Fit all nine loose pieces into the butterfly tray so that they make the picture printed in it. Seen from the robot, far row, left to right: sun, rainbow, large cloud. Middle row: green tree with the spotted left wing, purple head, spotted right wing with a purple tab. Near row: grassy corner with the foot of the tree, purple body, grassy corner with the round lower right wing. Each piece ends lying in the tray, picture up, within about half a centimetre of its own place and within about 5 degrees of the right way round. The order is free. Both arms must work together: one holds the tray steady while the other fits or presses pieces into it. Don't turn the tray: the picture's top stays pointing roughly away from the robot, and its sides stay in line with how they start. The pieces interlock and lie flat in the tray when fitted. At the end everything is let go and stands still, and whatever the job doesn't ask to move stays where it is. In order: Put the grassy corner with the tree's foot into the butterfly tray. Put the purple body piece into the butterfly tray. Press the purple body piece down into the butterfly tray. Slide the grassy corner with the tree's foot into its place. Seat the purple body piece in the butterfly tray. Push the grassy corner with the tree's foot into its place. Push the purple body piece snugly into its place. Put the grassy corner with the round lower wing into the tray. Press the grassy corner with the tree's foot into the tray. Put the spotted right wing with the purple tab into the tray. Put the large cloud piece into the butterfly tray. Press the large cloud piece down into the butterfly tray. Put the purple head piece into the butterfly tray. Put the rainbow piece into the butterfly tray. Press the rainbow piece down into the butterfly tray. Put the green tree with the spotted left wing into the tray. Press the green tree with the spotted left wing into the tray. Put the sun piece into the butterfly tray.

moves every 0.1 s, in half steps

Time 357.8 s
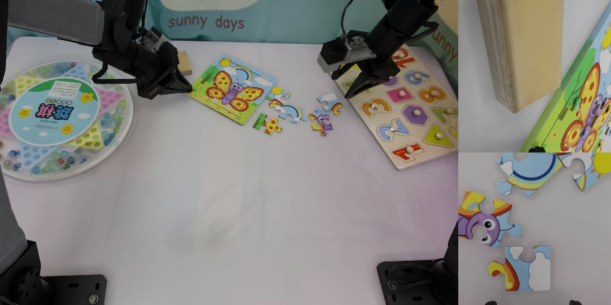C560 R564623358465593492466495594050 L487631363565574517572433516000

R504540495490498498500 L494508498496496505500
R504536495490498498500 L494508498496496505500
R502532494490500498500 L493508497496496505500
R503532493490500498500 L493508497496496505500
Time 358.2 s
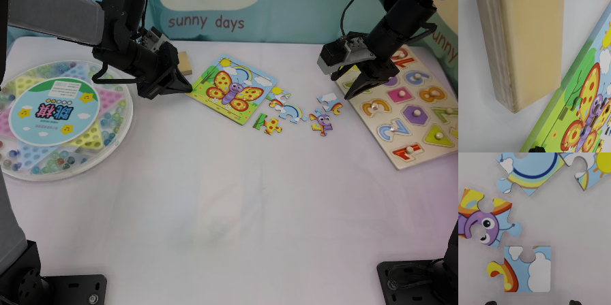C560 R564624358465593492465495593050 L487631363565574517572433516000

R503532493488500497500 L493508497496496505500
R503532493488500497500 L493508497496496505500
R502528494490500498500 L493508497496496505500
R503514497 L493508497496496505500
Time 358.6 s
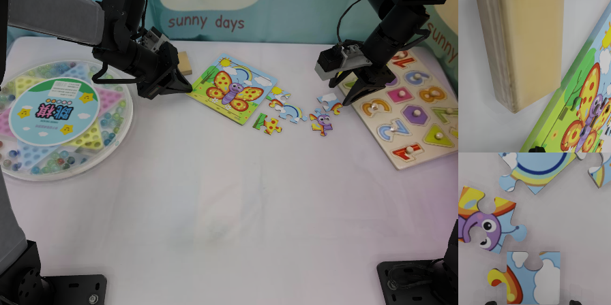C560 R564628357466593488465499594050 L487631363565574517572433516000

L493508497496496505500
R502496501 L493508497496496505500
R502496501 L493508497496496505500
R502496501 L493508497496496505500
R502496501 L493508497496496505500
R502496501 L493508497496496505500
L493508497496496505500
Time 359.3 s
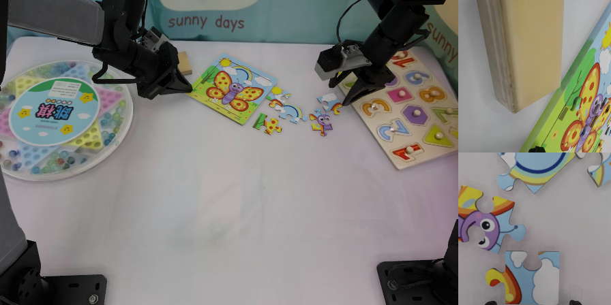C560 R564628357466593488465499594050 L487631363565574517572433516000

L493508497496496505500
L493508497496496505500
L493508497496496505500
L494508498496496505500
L494508498496496505500
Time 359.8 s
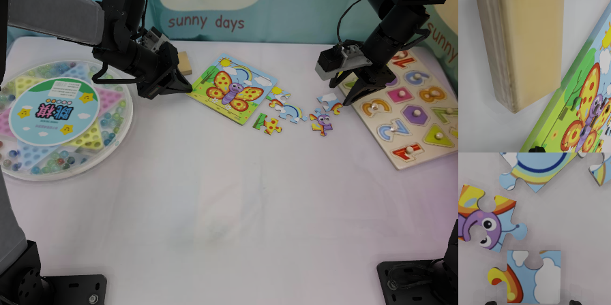C560 R564628357466593488465500594050 L487631363565574517572433516000

L493508497496496505500
L492508499496496505500
R500506500 L492508499496496505500
R502510501 L493508497496496505500
R502516501 L493508497496496505500
R502522501 L494508498496496505500
R502528501 L494508498496496505500
R500528500 L493508497496496505500
R500526500 L493508497496496505500
R501524498 L493508497496496505500
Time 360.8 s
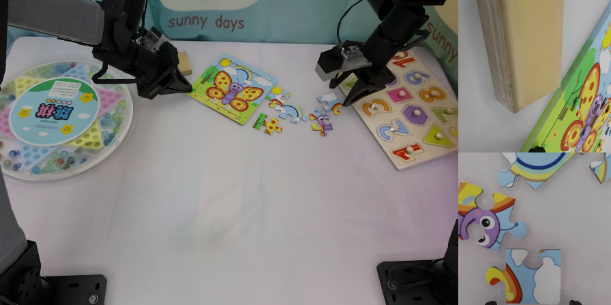C560 R564629357466593488465500594050 L487631363565574517572433516000

R501522498 L493508497496496505500
R502522496 L493508497496496505500
R502522496 L493508497496496505500
R501518498 L493510497496496505500
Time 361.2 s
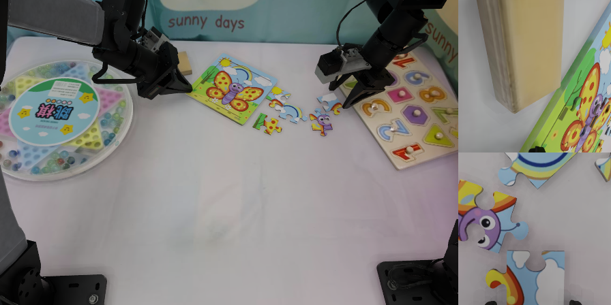C560 R565630357466593487465500594050 L487631363565574517572433516000

R500512500 L493508497496496505500
R499504502 L493508497496496505500
L493508497496496505500
L493508497496496505500
